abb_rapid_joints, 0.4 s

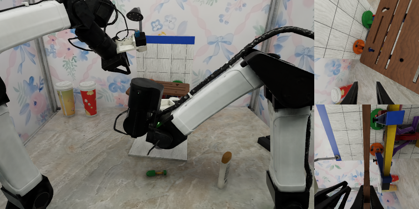R joints 75 103 59 55 80 82, 257 39 267, 100 -9 2, 2 4 -100, 8. L joints -29 82 97 -58 7 57, 330 103 337, 58 -45 -68, -80 -17 -57, 27. Camera -317 18 484, 92 -2 -40, -2 -100 1
T_ROB_R: MoveAbsJ [75.3,102.6,58.8,54.9,80.5,81.6], vmax, fine, tool0;
T_ROB_R: g_MoveTo 8.0;
T_ROB_L: MoveAbsJ [-29.1,82.5,97.3,-57.7,6.8,57.0], vmax, fine, tool0;
T_ROB_L: g_MoveTo 27.3;

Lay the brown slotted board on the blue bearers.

T_ROB_R: MoveAbsJ [75.3,104.3,58.3,57.9,80.0,79.1], vmax, fine, tool0;
T_ROB_R: g_MoveTo 0.0;
T_ROB_L: g_MoveTo 26.7;
